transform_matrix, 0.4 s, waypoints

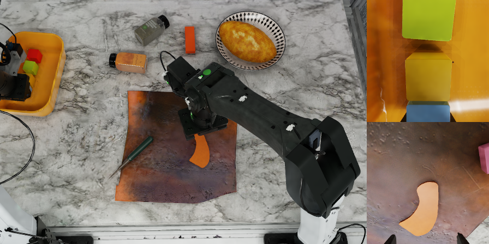R 281 -58 77, -1 -1 -100, 31 -95 1, 53. L 415 431 24, 23 -2 -97, -9 -100 0, 29. Camera 4 3 863, 36 -2 -93, -1 -100 2
right matrix: 0.952 0.306 -0.013 0.281 0.305 -0.952 -0.011 -0.058 -0.016 0.006 -1.000 0.077; gripper: 0.053
left matrix: 0.969 -0.094 0.228 0.415 -0.092 -0.996 -0.022 0.431 0.229 0.000 -0.973 0.024; gripper: 0.029

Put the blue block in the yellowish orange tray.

right matrix: 0.954 0.297 0.025 0.290 0.297 -0.955 0.029 -0.050 0.033 -0.020 -0.999 0.059; gripper: 0.054
left matrix: 0.968 -0.095 0.232 0.414 -0.092 -0.995 -0.022 0.430 0.233 0.000 -0.973 0.029; gripper: 0.041
